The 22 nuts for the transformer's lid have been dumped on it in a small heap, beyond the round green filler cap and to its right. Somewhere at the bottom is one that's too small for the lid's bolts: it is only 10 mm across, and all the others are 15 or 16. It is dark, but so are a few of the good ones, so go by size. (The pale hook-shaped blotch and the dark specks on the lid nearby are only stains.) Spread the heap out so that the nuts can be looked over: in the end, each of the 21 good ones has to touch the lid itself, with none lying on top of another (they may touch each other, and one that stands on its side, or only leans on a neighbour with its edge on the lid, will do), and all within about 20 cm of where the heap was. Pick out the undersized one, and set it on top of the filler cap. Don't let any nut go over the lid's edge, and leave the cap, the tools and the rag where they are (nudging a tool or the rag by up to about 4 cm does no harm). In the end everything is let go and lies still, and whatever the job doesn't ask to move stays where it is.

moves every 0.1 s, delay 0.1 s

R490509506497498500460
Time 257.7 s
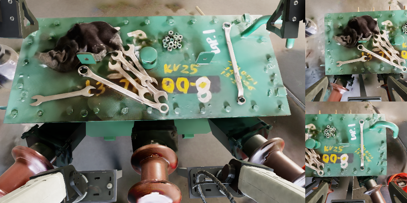C571 R564565308501589546600497504094 L440564305501588548600499501094

R479518512494497499460
R473525516491496499460
R473529519491498498460
R476527521492500497460
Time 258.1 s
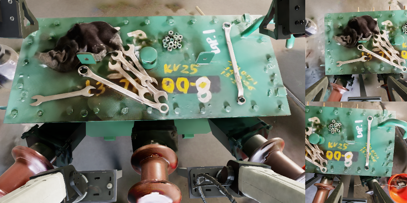C571 R557570310497592539599498511037 L440564305501588548600499501094

R477525521493501497473
R477525522493501497490
R477526522493500497500
R477525521494500497500
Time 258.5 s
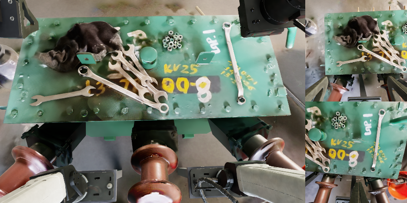C571 R548579315498596529599498516000 L440564305501588548600499501094

R476525522494500497500
R476525523494499497500
R476523523494499498500
R476521525495499498500
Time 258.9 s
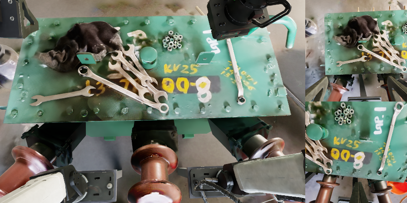C571 R539590320499599517598497521000 L440564305501588548600499501094

R475520525496499498500
R475520523496498498500
R475523523495498498500
R476525523494498498500
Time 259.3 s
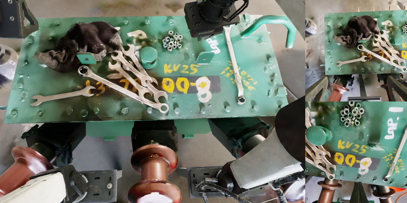C571 R531599326500600508597498525000 L440564305501588548600499501094

R477525522494498498500
R477527520492497498500
R478528518492497498500
R480527516492497498500
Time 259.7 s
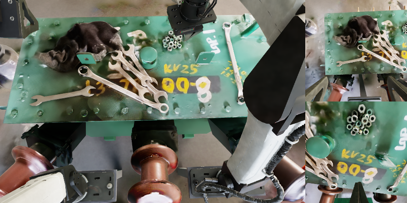C571 R524609334502600502596498529000 L440564305501588548600499501094

R486519506492498499500
R490516502492498499500
R494513499491498498500
R494513498491498498500
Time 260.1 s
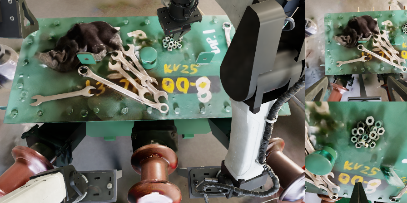C571 R519617340503600499595498531000 L440564305501588548600499501094

R494515495490498498500
R495513492490498499500
R496509492491497499500
R496507492492497499500
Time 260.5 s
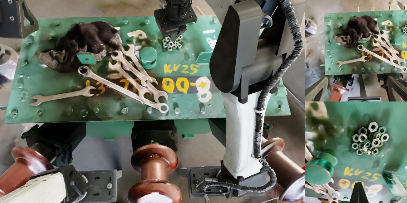C571 R518621342504600495595498531000 L440564305501588548600499501094

R496507492492497499500
R496509492492497499500
R496508491492497499500
R497506490492498499500
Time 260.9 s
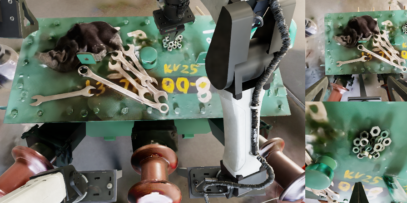C571 R517623344504600494595498532000 L440564305501588548600499501094

R498503489493498499500
R498501488493498499500
R499501488493498499500
R499501488493498499500
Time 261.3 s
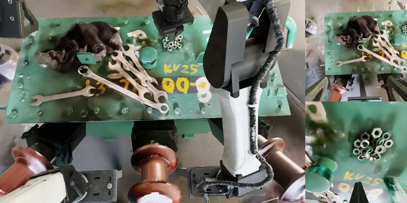C571 R517624344504600493594498533000 L440564305501588548600499501094

R499501489494498499500
R500501490495499499500
R500500494497500500500
R501500498
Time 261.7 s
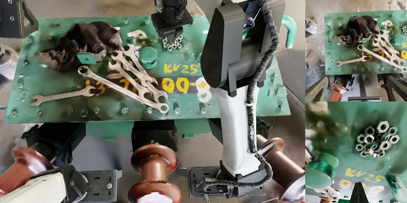C571 R516624341505599488594499535000 L440564305501588548600499501094

hold
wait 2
R501509500498500499500
R501517499496500498500
R501521498495500498500
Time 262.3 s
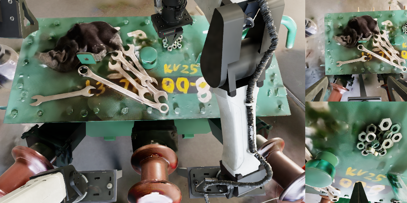C571 R516625341505599486594500535000 L440564305501588548600499501094

R501520496495500498500
R501515497496500498500
R501511498
R501510498498500499500
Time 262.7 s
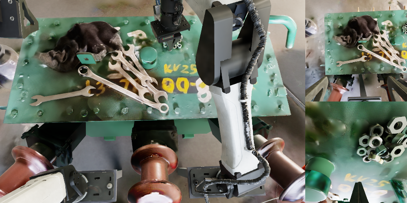C571 R517631340507598481594500535000 L440564305501588548600499501094

R501510498498500499500
R501510497497500499500
R501513497497500498500
R501510497
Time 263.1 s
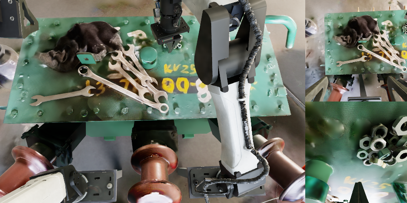C571 R517634339508597479594500535000 L440564305501588548600499501094

R500505498
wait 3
R498502506503500501500
R497503513506501502500
R498504520509501503500
R498505527511502504500
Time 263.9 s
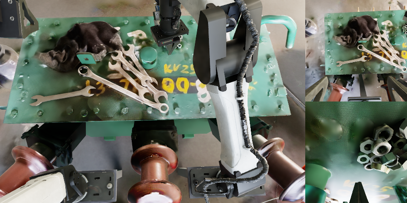C571 R517636339508597478594500535000 L440564305501588548600499501094

R508505528510505503500
R517504527509506502500
R528503526508509502500
R534503526507510502500
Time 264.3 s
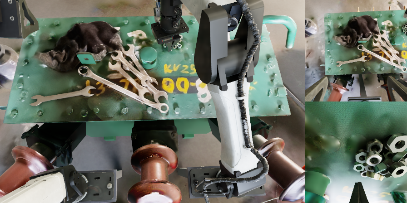C571 R518636344506598483595500533000 L440564305501588548600499501094

R535502523506510501500
R533502520505509501500
R527502522507508501500
R522503525509507501500
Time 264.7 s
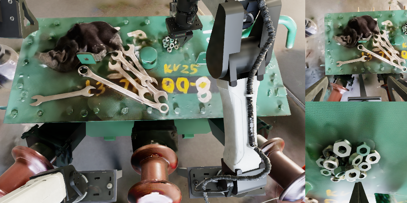C571 R528637348504599485597500523000 L440564305501588548600499501094

R503503521509502502500
R486502516509498501500
R472502510507494501500
R464502506506492501500
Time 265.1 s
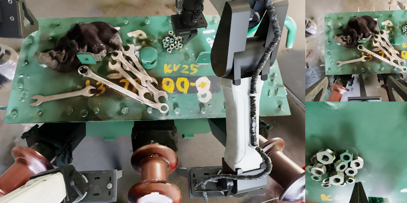C571 R530637351503599489598500521000 L440564305501588548600499501094

R460501503506491501500
R462501503506492501500
R465502503506492502500
R467501503506493502500
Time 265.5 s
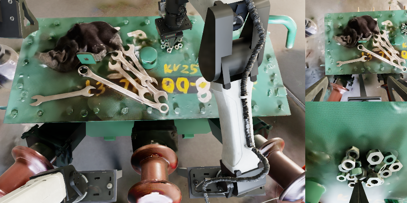C571 R518637348504599490595500531000 L440564305501588548600499501094

R474501510508495503500
R478501517510497503500
R498501523510502503500
R515501527509506503500
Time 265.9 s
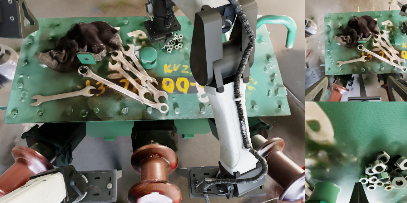C571 R510637348503600493593500537000 L440564305501588548600499501094

R527501528508508502500
R537501528507510502500
R541501527506511502500
R540501524505511501500
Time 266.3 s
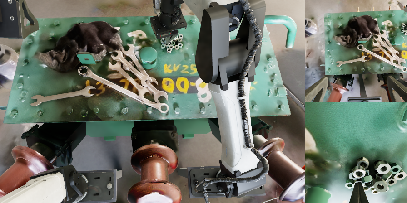C571 R516637353501600496595500531000 L440564305501588548600499501094

R537501521505510501500
R535501520505509501500
R527500523508507501500
R519500527510506502500
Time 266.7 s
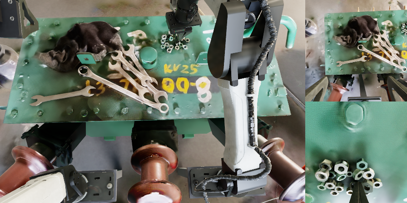C571 R528637356501600497598500522000 L440564305501588548600499501094

R497500522510501502500
R480500516509497501500
R468500511508494501500
R460500507507492501500
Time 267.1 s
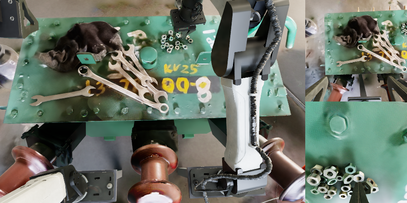C571 R528637358500600500598500521000 L440564305501588548600499501094

R457500504507491501500
R459500504507491502500
R462500504507492502500
R464500503506493502500
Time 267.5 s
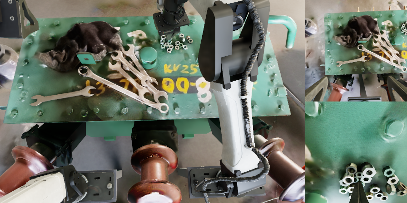C571 R515637356500600502595500531000 L440564305501588548600499501094

R476486507508496503500
R487473511511498504500
R506468510508503503500
R518465507506505502500
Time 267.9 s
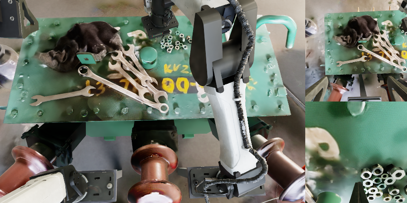C571 R508637353499600502593500537000 L440564305501588548600499501094

R524463504504506501500
R523465503504505501500
R522469500502505501500
R518472499502504500500
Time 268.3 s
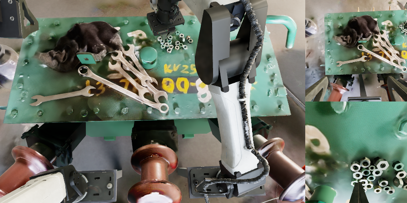C571 R512634354500600501594500534000 L440564305501588548600499501094

R517473498502504500500
R516473499502504500500
R516473500503504501500
R516472501503504501500
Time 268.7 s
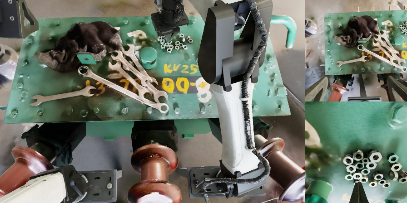C571 R516634351501600497595500532000 L440564305501588548600499501094

R515472501504504501500
R514473500503504501500
R512473501504503501500
R509475502504503501500
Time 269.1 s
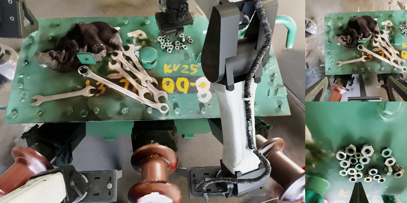C571 R519633350502600495595500530000 L440564305501588548600499501094

R507475503505502501500
R506476504506502501500
R506476505506502501500
R506476506506502501500
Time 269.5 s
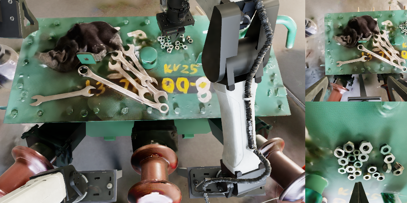C571 R519632350502600494596500530000 L440564305501588548600499501094

R506478505506502501500
R505486503504501501500
R502495501
R500504499
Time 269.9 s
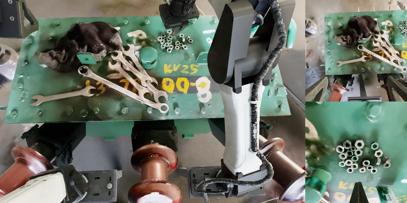C571 R521625351500600500596500528000 L440564305501588548600499501094

R499509499
R499508500
R499507501
R499507501
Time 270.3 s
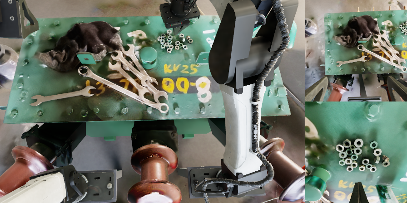C571 R521625351500600500596500528000 L440564305501588548600499501094

R499507501
R499506501
R499506501
R499505501
R499505502
R499504502
R499504501
R499503501
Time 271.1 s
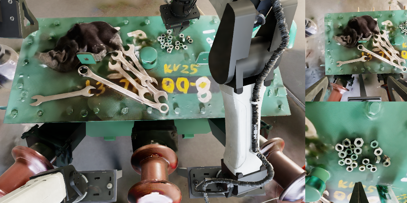C571 R521625351501600499596500528000 L440564305501588548600499501094

hold
hold
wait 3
R493504511503499501500
R486508520506498502500
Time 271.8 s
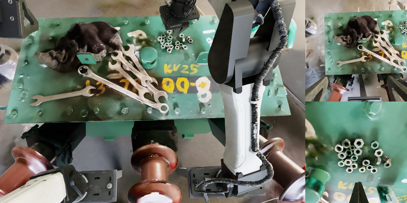C571 R521626351501600498596500528000 L440564305501588548600499501094

R487506520506499502500
R485506521507498502500
R484504520507498502500
R483504520507498502500
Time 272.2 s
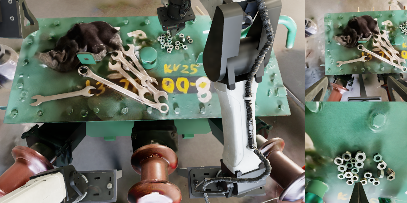C571 R519631355500600501596500529000 L440564305501588548600499501094

R487502515505498501500
R491503508503499501500
R495502505501499500500
R496503503
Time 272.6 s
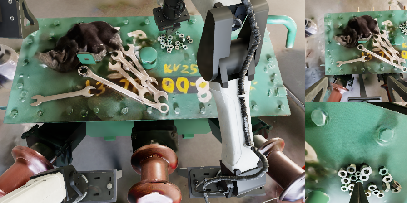C571 R516634358499600503595500530000 L440564305501588548600499501094

R497505502
R497503501
R497504500500499500500
R497506498498499500500
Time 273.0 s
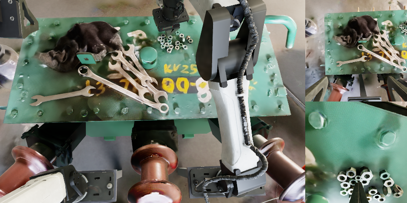C571 R516636359499600503595500530000 L440564305501588548600499501094

R498508498
R498506498
R497500500
R498499500
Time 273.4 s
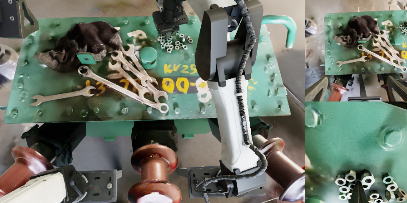C571 R516638359500600502595500530000 L440564305501588548600499501094

R498499500
R498499500
R498499500
R498499500
R498499500
R498499500
R498499500
R498499500
R498499500
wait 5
R500498501
R501497501
R500497501
R501498501
